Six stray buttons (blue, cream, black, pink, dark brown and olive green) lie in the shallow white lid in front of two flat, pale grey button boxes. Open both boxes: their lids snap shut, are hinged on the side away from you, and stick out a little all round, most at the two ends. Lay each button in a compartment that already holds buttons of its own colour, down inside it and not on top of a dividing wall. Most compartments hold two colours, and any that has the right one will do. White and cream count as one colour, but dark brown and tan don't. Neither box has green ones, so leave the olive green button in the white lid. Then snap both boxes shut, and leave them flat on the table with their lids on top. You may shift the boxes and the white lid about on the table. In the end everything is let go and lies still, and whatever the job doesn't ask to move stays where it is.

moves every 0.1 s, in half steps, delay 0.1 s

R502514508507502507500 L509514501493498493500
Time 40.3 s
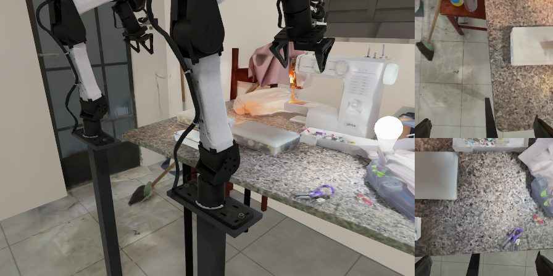C521 R557522436530589535574501433092 L433522558530589533572502431092

R502530518515502517500 L518530502484498485500
R503546528525504528491 L529544503473496475491
R502554537532504535491 L539550502467496466491
R499558542537504539490 L546554499461496460490
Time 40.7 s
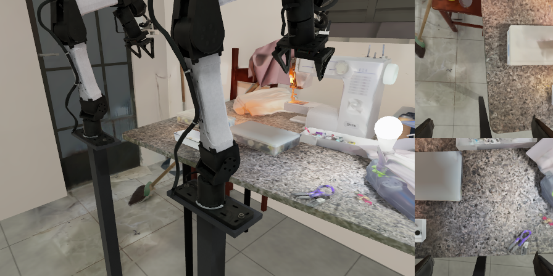C521 R558527438524589539573510432086 L435528559534590527573493432086

R496558546540504541494 L548554496458496458494
R495554547542504542491 L549550494456496457491
R494552549541504543494 L552548493457496455494
R494550549543504545492 L552546493457496455492
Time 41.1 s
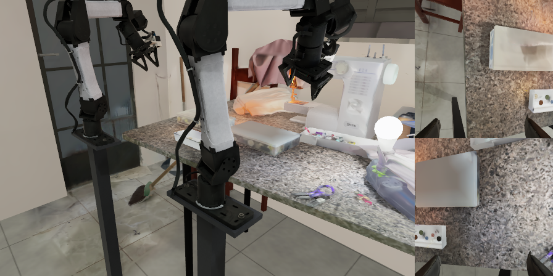C521 R560538444509584553566535434074 L440539560548587511572468438074

R494548549544504543494 L550546492457496455494
R494548546544506543491 L549544494457494455491
R492546545543506545494 L549542494456494457494
R493544543541506546495 L548540493455494456495
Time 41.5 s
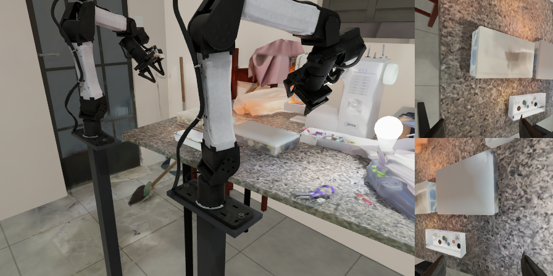C521 R561548450495573568555559440064 L447549560563577497565444449064

R496544543541504546500 L547540495455494456500
R496544543541506546500 L545540494453494455500
R495542540541506546500 L545538494452494457500
R494540539542506549500 L542536494452496457500
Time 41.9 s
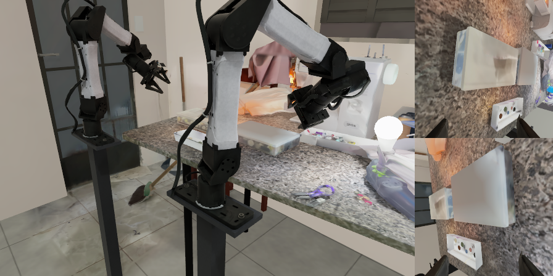C521 R562558457484558580540578451061 L454560561577562486555424464060

R495540537542506549500 L540536493452496457500
R494538534540506548500 L538534494451496458500
R490530529536504547500 L533526490450496463500
R487520523530502546500 L525516488456498469500
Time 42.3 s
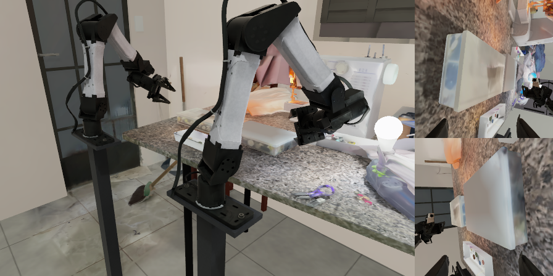C521 R564567462480539590525591466061 L460569563588543479539411479060

R481512518519500536500 L520508480464500479500
R477510514511498527500 L515506477473502487500
R478508512507498519500 L515506477479502491500
R478510515506496513500 L514506478484504495500
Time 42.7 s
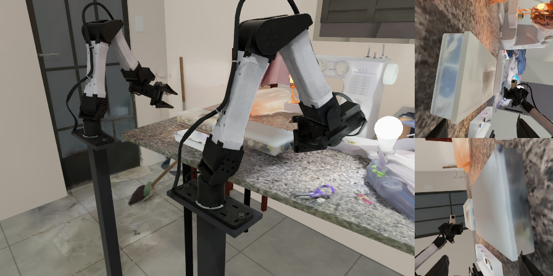C521 R564571464478528594512596474061 L462573562592533478531405490060

R480510513505496510500 L513508480486504496500
R481512511503496509500 L511508483491504496500
R481512511503496509500 L511508483491504496500
R481510511502496508500 L511508483492504497500
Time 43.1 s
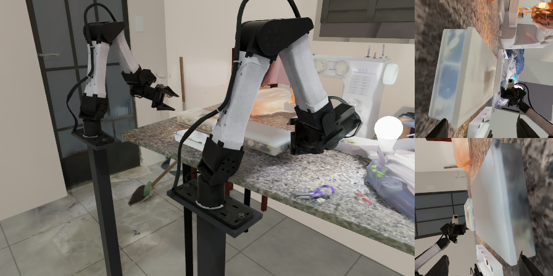C521 R563573466478527594510596475061 L464575560592531477531405493060

R483506508503496507500 L509504487492504497500
R487502506503496507500 L507502490493502496500
R491502503502496504500 L504498493495502497500
R491500503502496504500 L504498491494502498500
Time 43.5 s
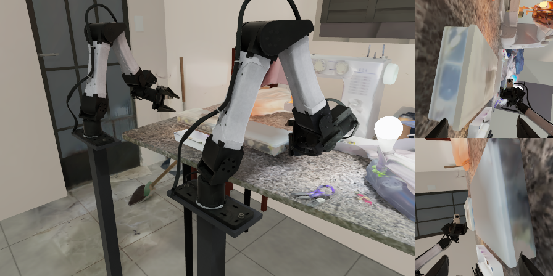C521 R562574466477526594509596475061 L465576560592531477530405494060

R492500505503496502500 L504498491494504498500
R492500505503496502500 L505498492495504497500
R492498505 L504496493
R493496503 L502494497
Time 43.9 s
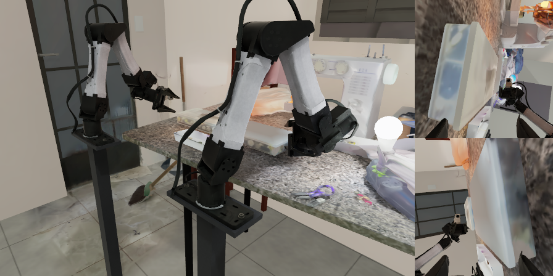C521 R562575467476526594508597475061 L465576559592531476530405495060

R496496502 L501494498
L503496499
hold
hold
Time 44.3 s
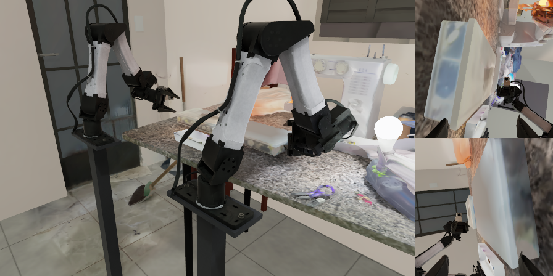C521 R561574467475525594508597477061 L465576558592529474529404496060

hold
hold
R501514503 L506512499
R504524505 L509524497
R501528506 L508530491
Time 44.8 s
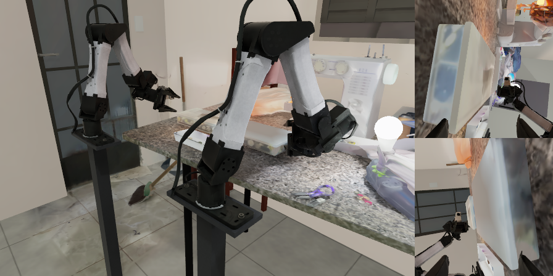C521 R561575467476524594509597477061 L466576559593528475527404493060

R496524507 L505528484492498505500
R492516509 L507522486494498506500
R490514508 L506518487494498506500
R489510510497502505500 L507516490496496507500
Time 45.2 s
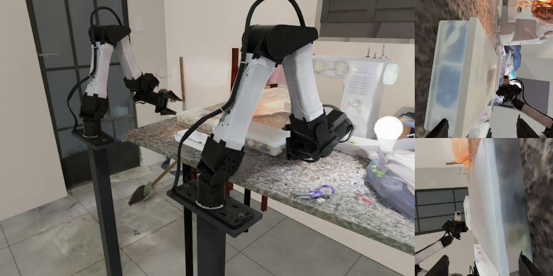C521 R560578469475523594510597478061 L468579557592527473527404494060

R492506509495502504500 L507512490497496505500
R492504512495504504500 L507508490497496505500
R496504509494504501500 L503506492496496507500
R501504506493504503500 L503506492496496507500
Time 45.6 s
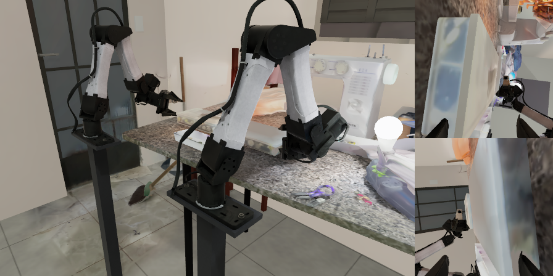C521 R558578471474523594508597479061 L469580556593528474527404494060

R503502502494504501500 L501504491
L500502493
L500502493
L501500496
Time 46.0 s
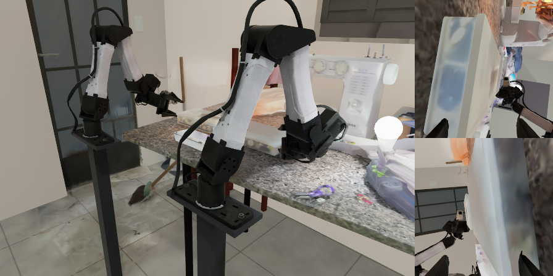C521 R558579471474524594507597478061 L469580556592529474529404496060

L501498496
L501494498
R503496499 L501494498
R503496499 L500492500
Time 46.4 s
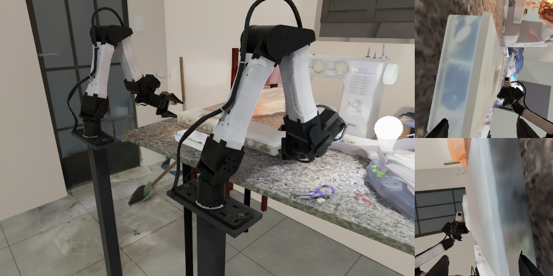C521 R558579471475525593507597476061 L469581555592530475530405497060

R503494499 L500492500
R503494499 L500494500
R503494499 L500496500
R503496499
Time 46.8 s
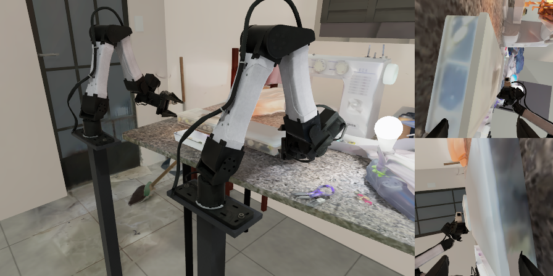C521 R558579471475525593507597476061 L469581555592530475530405496060

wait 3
R499494502 L501492498
R498488503 L501486498
R498484503 L502482497
R496484502 L502482497
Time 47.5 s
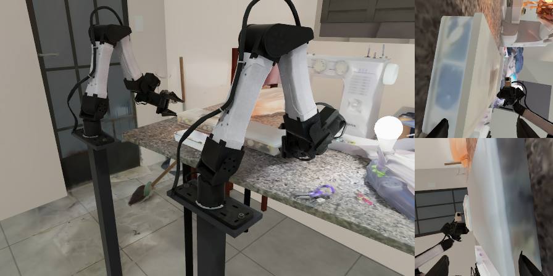C521 R558578471475525594508597476061 L470579555592530475529405495060

R496482502 L504484498
R495476504 L503478499
R494470506 L504472501
R494464506506498502500 L506468502
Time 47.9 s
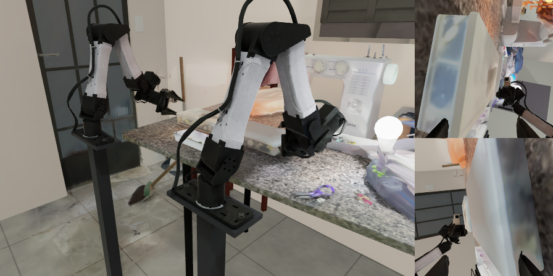C521 R558577471477527593507596474061 L469578554592530475531405497060

R495458508506496502500 L509468504
R495454511506496502500 L511472505
R493462514506496502500 L512480508
R496466517504496501500 L514480512
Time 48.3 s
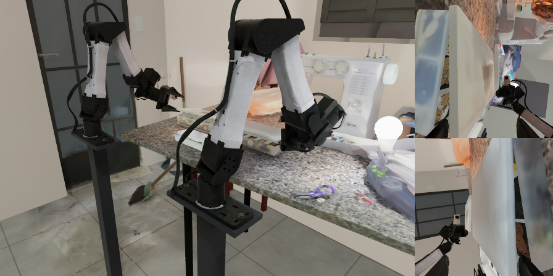C521 R557572471477527594508596474061 L470574553592529474529404496060

R504450524491502499500 L523462515505492510500
R511428534482510495500 L533444522509486523500
R535402552477516485500 L549422542516480530500
R550394562473520482500 L558412562522476531500
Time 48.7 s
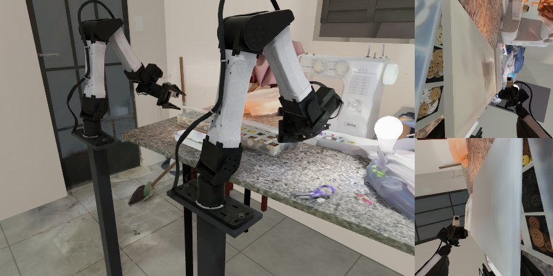C521 R556566474477534591504594466061 L473569551589536474538407501060

R560410566472520484500 L560426573521474530500
R565426564474520485500 L558442579519474529500
R565440562477520487500 L552456577516476527500
R570460565477518492500 L554474581513476528500
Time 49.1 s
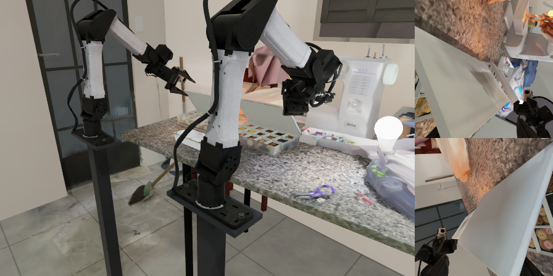C521 R562551484487549586507587451061 L482556557584551483552414498060

R573482564476520496500 L555494584510476528500
R572490562476518496500 L553504580507478529500
R559498548481516497500 L541508570508480524500
R554504542483514496500 L533514562507482522500
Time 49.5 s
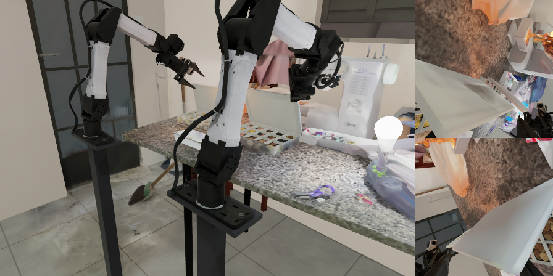C521 R571545493493559580505580441061 L491552565578561490562421500060

R550508537485514497500 L529518557507484519500
R548512536487512498500 L526520555507484519500
R544514531489510498500 L522520550506486516500
R537514527489510498500 L518520545505488515500
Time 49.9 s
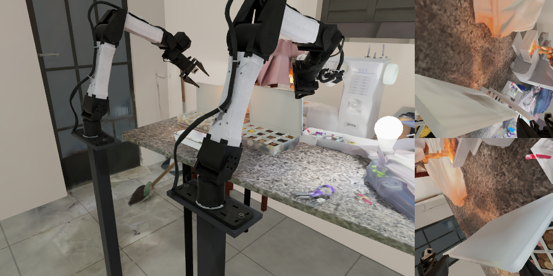C521 R576544498497565576503576435061 L495552570574567494567426502060

R532516524491508499500 L515520543506488513500
R531514522491508499500 L514520540506488513500
R531516522491508499500 L514520540506488513500
R530516524491508499500 L515520539504490512500
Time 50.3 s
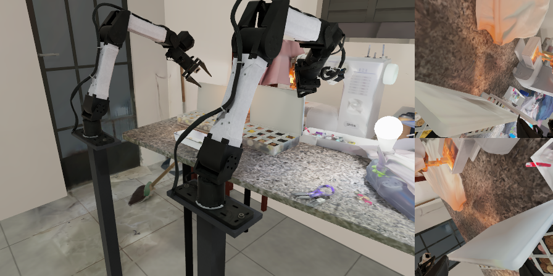C521 R578544501498568574502574432061 L497552572571570496570429503060

R526518522494506498500 L512520537504490512500
R522518517496506499500 L508520532503492509500
R518520512497504501500 L505520529505492508500
R517518511 L504520527505494508500
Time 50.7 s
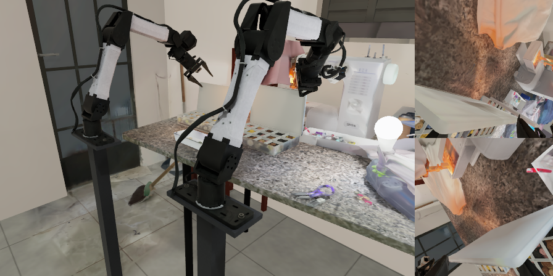C521 R580544503500569572501572431061 L499553574570571497572430504060

R517520511 L504520527505494508500
R515520510 L504520527505494508500
R512518508 L501518520503494507500
R508510505 L498510513502496504500
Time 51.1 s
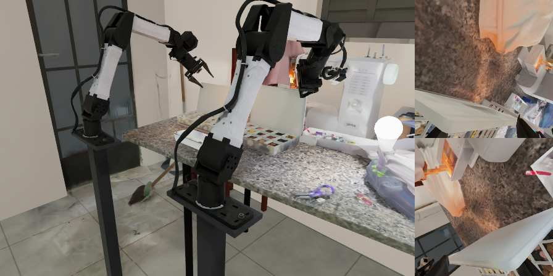C521 R581545503500570572500572430061 L499554576568573499573432505060

R505502503 L500502507
L499500504
hold
hold
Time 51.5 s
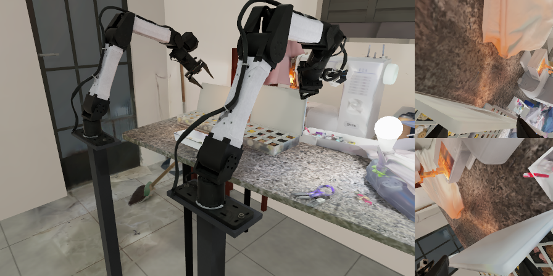C521 R582546504500570571499571430061 L499555577567574500574433505060

hold
R480488480 L479490481
R460478459 L460480462
R446472448 L449474447
R431464445496494495493 L446466436505508503493
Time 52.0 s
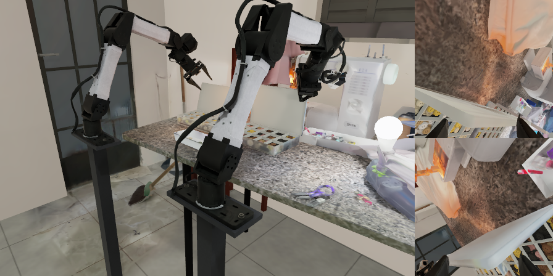C521 R580548501500571570499570429061 L497556574566575499575434506060

R422468447494488491493 L448470430510514507493
R412488447488482490500 L448486423513522513500
R432498458488482492500 L461496439512520510500
R431508467487482491494 L468502439514522512493
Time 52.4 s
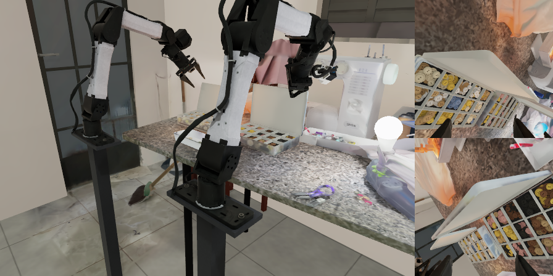C521 R569544495498574568503568426054 L489553565562578497578438501054

R425516472486480488494 L470510433513522513493
R406522472483478489500 L468514417513526516500
R428510475489482491500 L474508438512520510500
R432512479489484491494 L477510440514520512492
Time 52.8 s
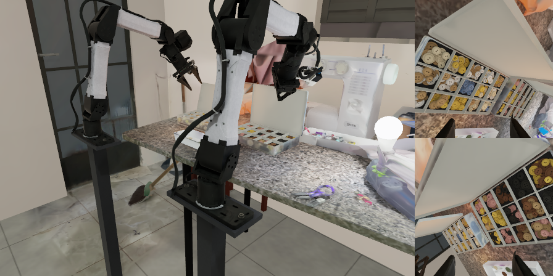C521 R557548493495578562513562423049 L487555555556583494582444490048

R428520482485482490494 L481518435515522514492
R413530484483480489500 L480526420515524517500
R434522483487484491500 L482520440511520512500
R438520481487486491493 L479508467507510507500
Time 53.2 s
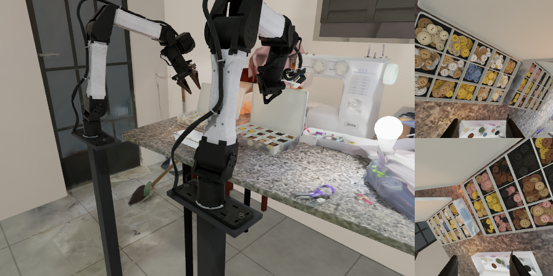C521 R543553493492583554524555420044 L486559544548587492584452476041

R436522484486484488493 L480500487505504503500
R418530487483480489500 L482498488
R437522483487484491500 L483496486
R442522483487486491493 L483496486
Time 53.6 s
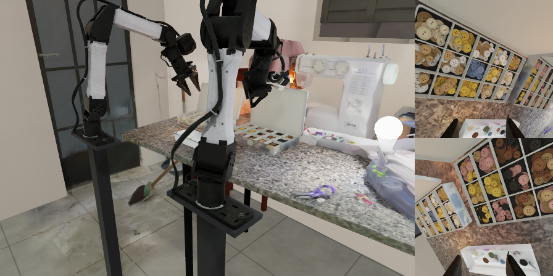C521 R533556495491587549533549419038 L486560544547588493585453476041

R437528483485486490493 L484496485
R421536486482482491500 L489494488
R442530483484488495500 L493498493
R446534484483490493500 L495502497
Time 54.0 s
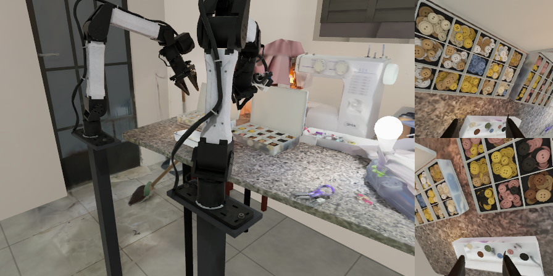C521 R522559496491590544544543421031 L484559543547588493584453474041

R442544486478490493500 L497504498
R427554488476486494500
R447546489480490494500
R451538492483492493500
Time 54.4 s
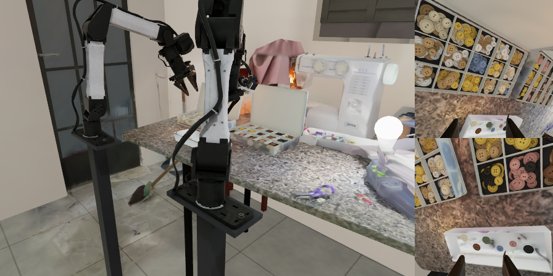C521 R510565496490593535552535422031 L483559542546588493585453474041

R447536494484490492500
R432540498482486491500
R451528499486490493500
R452526500486492493500
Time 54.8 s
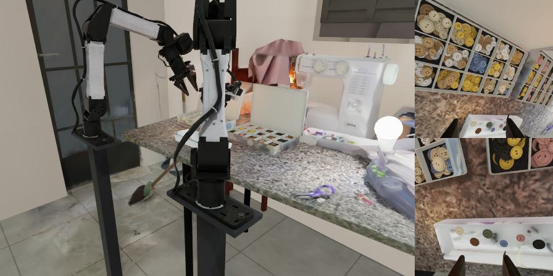C521 R499572496491596526560526424031 L483559542546588493585453474041

R451526502487490491500
R444530502487488491500
R451530499486490493500
R476518496490496493500
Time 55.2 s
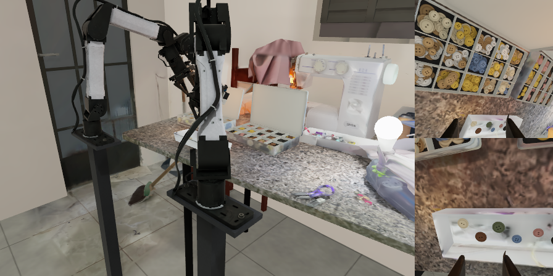C521 R489576497493598519567519428031 L483559542546588493585453474041

R483514496492498495500
R484514495493498496500
R480516494493496496500
R481518492492496495500
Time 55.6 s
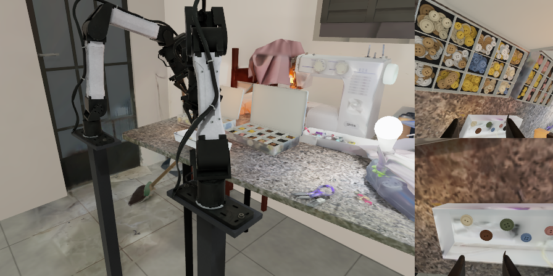C521 R485579498494599516569516429031 L483559542546588493585453474041

R486514493493496496500
R487512494493498496500
R490512493492498497500
R490512493492498497500
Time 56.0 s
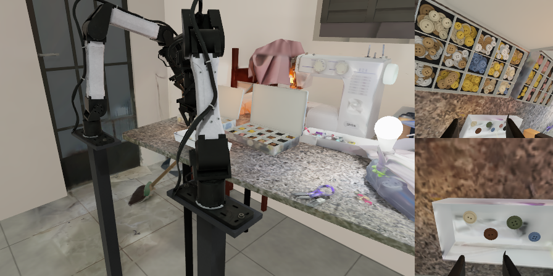C521 R482581498495599514571513431031 L483559542546588493585453474041

R491510492495498497500
R495506492
R499504490
R505504489494502498500
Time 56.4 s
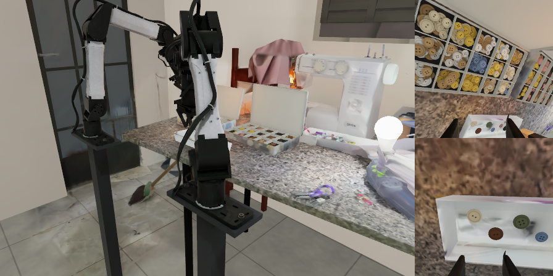C521 R480582498495599513572512432031 L483559542546588493585453474040

R505504489494502498500
R504504491
R503504492
R503504495
R502502497
